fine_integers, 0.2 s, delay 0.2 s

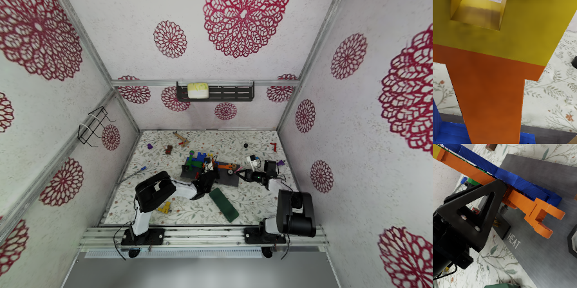R 293 -189 126, 37 87 -33, 42 -47 -78, 16. L 368 -52 95, 93 -24 -28, -17 -96 24, 28. Camera -118 -61 887, 64 -1 -77, -1 -100 0
29278,-18916,12559,-19535,-1965,-6805,1563,36835,-5185,9497,22971,63,16711,2767

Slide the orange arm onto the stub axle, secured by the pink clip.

29277,-18916,12537,-19546,-1976,-6803,0,34404,-4463,8557,23543,-394,16317,2690
